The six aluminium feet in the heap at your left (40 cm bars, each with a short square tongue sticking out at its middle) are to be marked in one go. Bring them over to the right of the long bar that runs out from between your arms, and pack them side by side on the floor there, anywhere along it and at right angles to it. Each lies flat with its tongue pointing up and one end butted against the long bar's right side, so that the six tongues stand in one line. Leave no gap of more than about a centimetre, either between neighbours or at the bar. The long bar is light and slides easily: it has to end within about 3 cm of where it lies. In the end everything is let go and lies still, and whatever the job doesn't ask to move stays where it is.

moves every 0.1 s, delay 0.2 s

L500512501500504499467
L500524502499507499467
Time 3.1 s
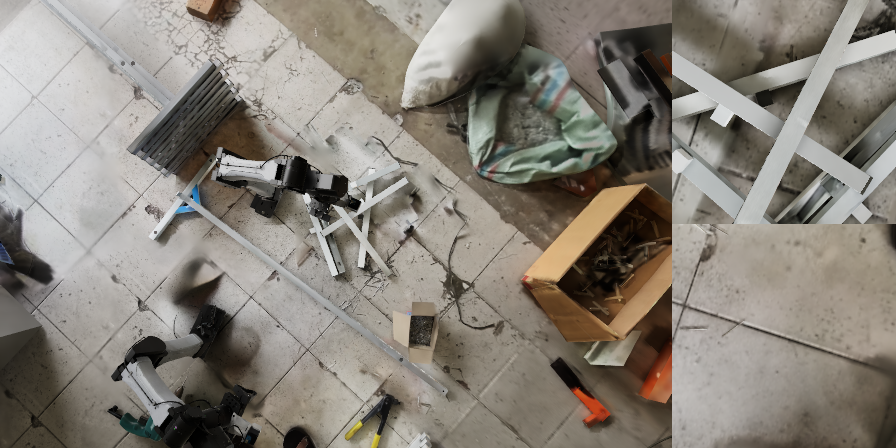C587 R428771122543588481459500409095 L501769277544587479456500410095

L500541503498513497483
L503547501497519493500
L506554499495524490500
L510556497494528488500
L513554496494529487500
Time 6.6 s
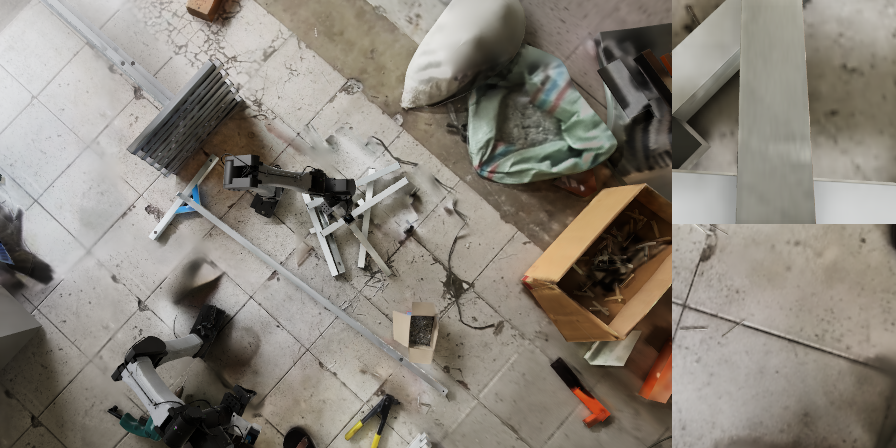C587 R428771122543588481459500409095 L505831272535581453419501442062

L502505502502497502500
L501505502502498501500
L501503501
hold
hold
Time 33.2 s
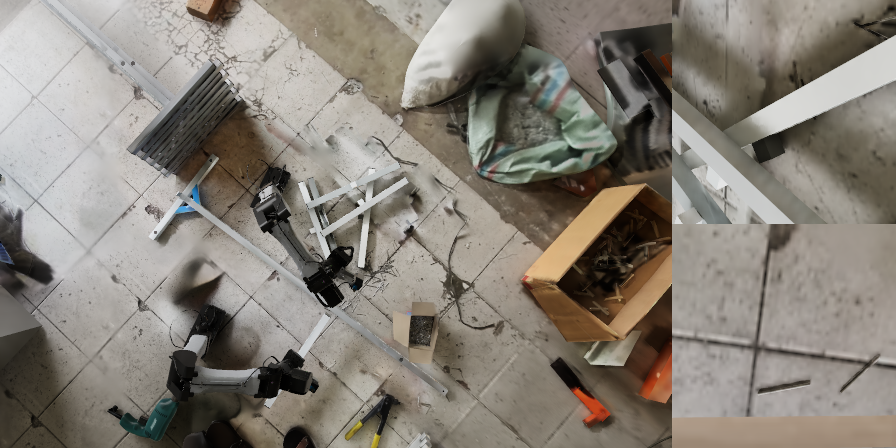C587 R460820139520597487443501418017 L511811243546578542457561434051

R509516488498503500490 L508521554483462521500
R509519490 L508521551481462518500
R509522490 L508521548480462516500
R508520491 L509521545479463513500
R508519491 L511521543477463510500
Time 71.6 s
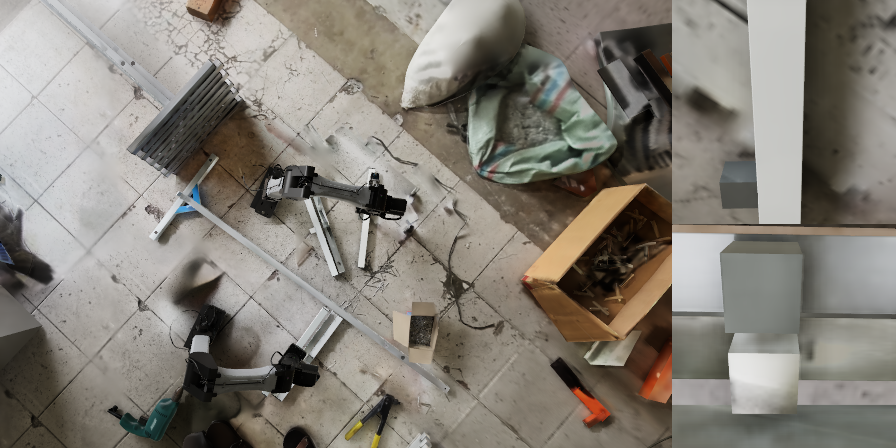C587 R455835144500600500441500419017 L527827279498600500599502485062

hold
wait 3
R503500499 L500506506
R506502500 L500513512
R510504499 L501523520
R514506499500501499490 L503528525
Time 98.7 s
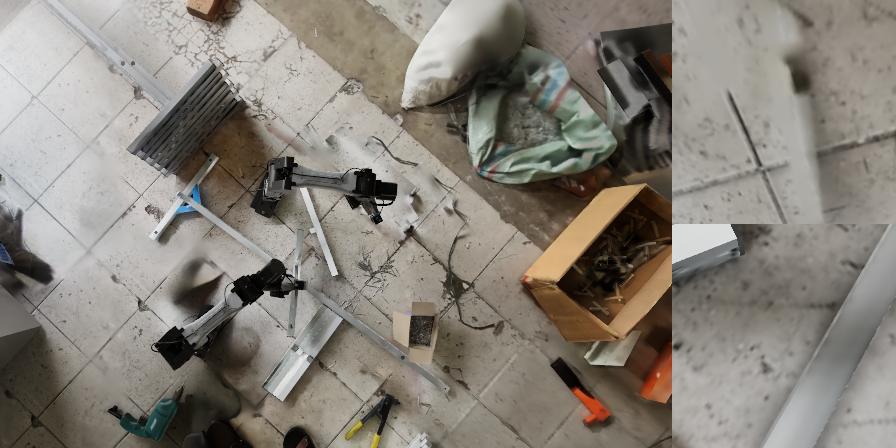C587 R457823204559580488485495401017 L519815288500600500412500453062

R468488423502522495490 L467502486500504496500
R467490422501522496490 L464500481500505493500
R466492422501521497490 L461502481499505493500
R468496427500519497490 L459505481499504494500
R470500432500517498490 L459507481499504494500
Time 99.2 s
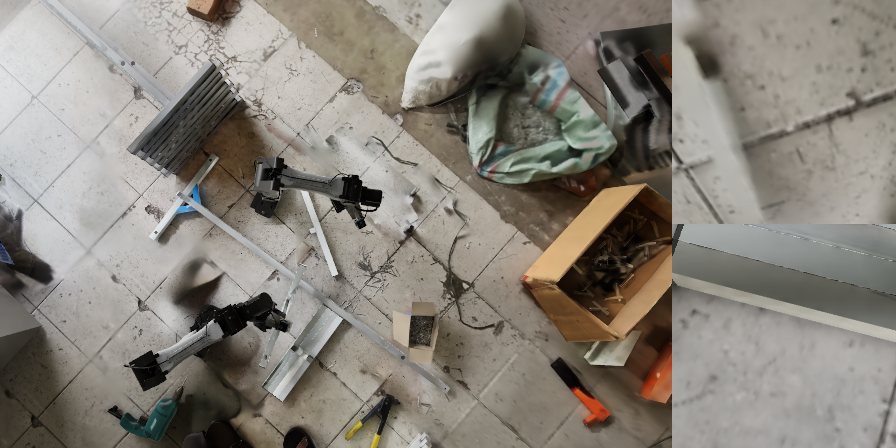C587 R445820174556578472457499410017 L501820284495600501409496459062

R483511450499512499490 L460508480499504494500
R495520465500507499490 L460508480499504494500
R511529484 L465508482499502495500
R522532495502498497490 L469507484499501495500
R526525501502497495490 L478505488498500495500
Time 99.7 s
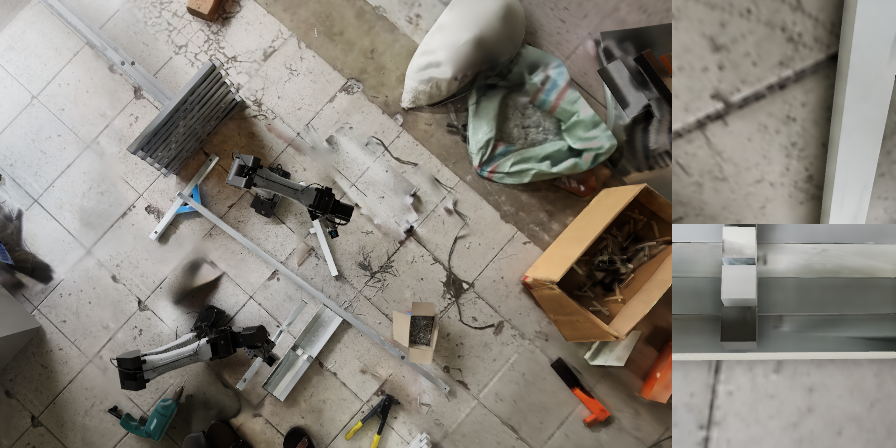C587 R437827151547578459439495421017 L481825277497600502405497468062

R526516503503497493490 L484504490498499496500
R521503504503497491490 L494501493498498496500
R515497503502497492490 L499500494498498496500
R509495503502498493490 L502499496498498496500
R505496503502498495490 L503498496498499496500
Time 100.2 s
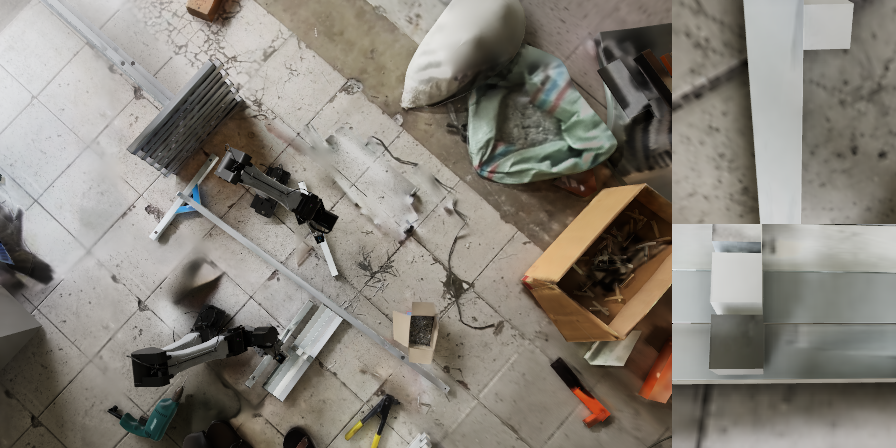C587 R443836151548578460440496420017 L473827274497600502405498469062

R502497502502498497490 L503498497499499497500
R502497502502498497490 L503498497499499497500
R502496502502499497490 L503498497499499497500
R502495502501499497490 L502499498
R502495501 L502500499
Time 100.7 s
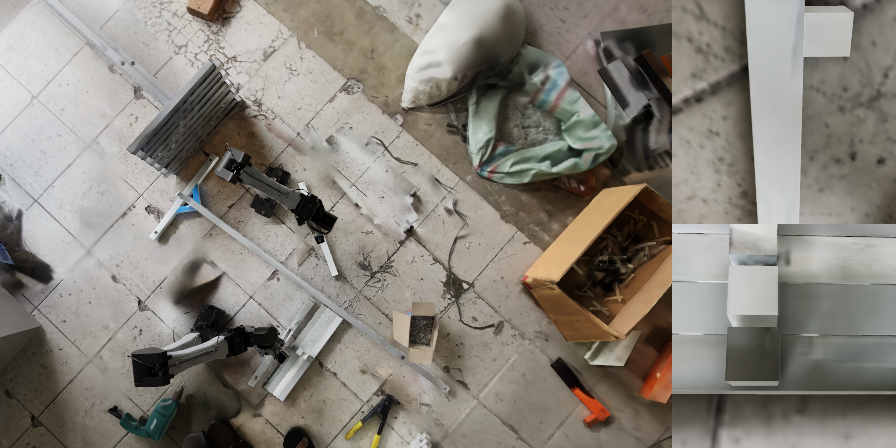C587 R444836151550577461441498420017 L474826273500600501405500468062

R501497501 L500500501
L500501501
hold
hold
R503502499 L499508503
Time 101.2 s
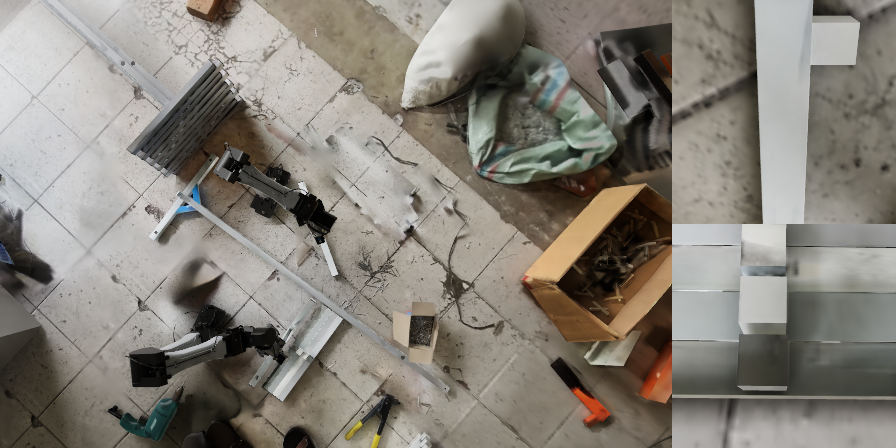C587 R444834151552577462441500419017 L474826273501600501405501468062

R506503498 L498516505
R511506498 L497526508
R515508497 L499531508
R518509497 L503532507
R521505498 L505531504498502497500
R520503499 L507529501498503497500
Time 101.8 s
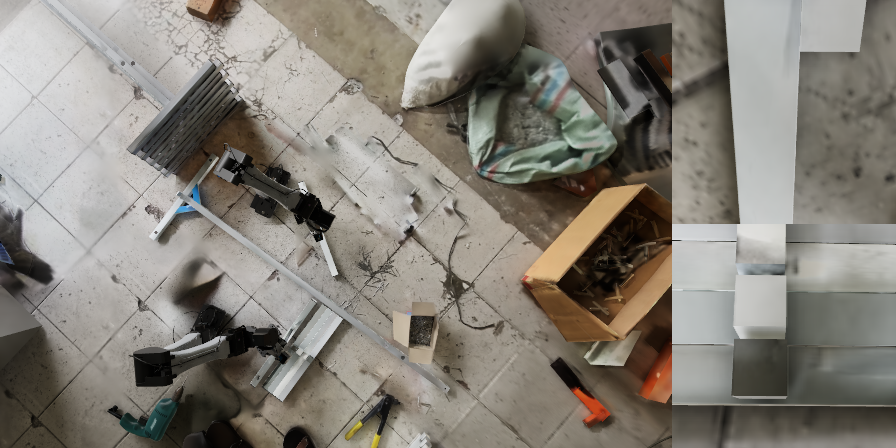C587 R446838150550578461441498419017 L471836277498600502406499466062

R517502500 L507527500498503498500
R512503500 L508521499499502498500
R509503500 L508517499498502498500
R507502500 L507510499499502498500
R505502499 L505505499
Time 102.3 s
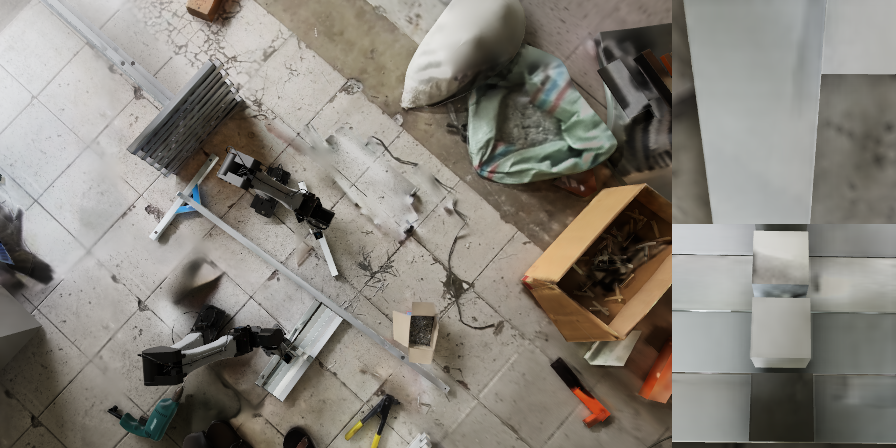C587 R450840150552577462441500419017 L471846278499600502406500467062

R504502499 L503502499
R503502499 L501502500
R503502499
R503502500
R502501499
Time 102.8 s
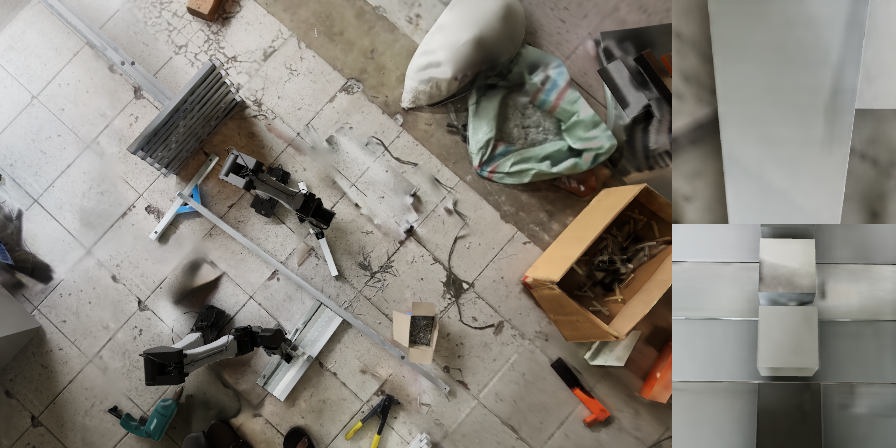C587 R450840150552576462441500419017 L473847277501600501406502467062

hold
hold
hold
hold
hold
